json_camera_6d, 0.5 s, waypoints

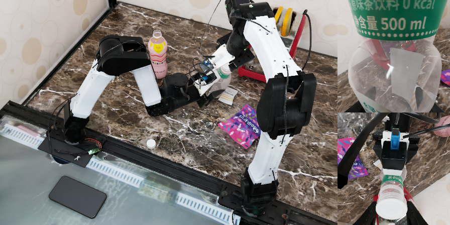R 184 -152 1015, -5 32 95, -53 -81 25, 40. L 167 -100 1155, 85 -36 39, 47 85 -24, 58. Camera 929, 0 -62 -79
{"right": {"position": [0.184, -0.152, 1.015], "rotation": [-0.849, 0.484, -0.213, -0.526, -0.814, 0.245], "gripper": 0.040}, "left": {"position": [0.167, -0.100, 1.155], "rotation": [0.245, -0.383, -0.891, 0.467, 0.852, -0.238], "gripper": 0.058}}

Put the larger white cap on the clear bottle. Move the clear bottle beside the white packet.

{"right": {"position": [0.185, -0.149, 1.015], "rotation": [-0.976, 0.180, -0.124, -0.210, -0.930, 0.302], "gripper": 0.035}, "left": {"position": [0.168, -0.103, 1.146], "rotation": [0.209, -0.375, -0.903, 0.466, 0.850, -0.245], "gripper": 0.018}}
